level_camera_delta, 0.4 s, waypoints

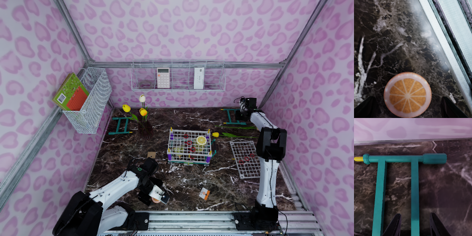R 430 836 699, 3 79 62, 100 0 -4, 34. L -119 860 190, 30 94 -16, -50 1 -87, 75. Camera 886, -1 77 63, 100 1 0

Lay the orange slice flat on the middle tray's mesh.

R500501499500500500501 L501511501501501501501
